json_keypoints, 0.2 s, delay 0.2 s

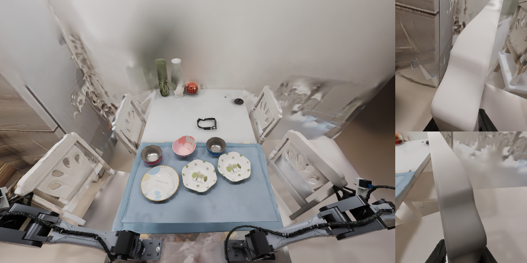R 235 -685 106, 93 12 -35, 8 -99 -14, 34. L 188 756 103, 94 10 -32, 16 -97 17, 36. Camera -118 -12 870, 68 0 -73, 0 -100 1
{"right": {"points": [123.0, -699.8, 147.0, 232.5, -658.5, 109.3, 236.8, -711.9, 101.8]}, "left": {"points": [75.2, 743.5, 141.5, 192.7, 728.4, 107.6, 183.5, 783.0, 97.9]}}

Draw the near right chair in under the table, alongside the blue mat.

{"right": {"points": [123.3, -698.4, 148.0, 233.7, -673.2, 107.2, 235.2, -692.8, 103.9]}, "left": {"points": [55.4, 762.5, 158.6, 166.6, 785.9, 118.6, 159.6, 804.3, 115.1]}}
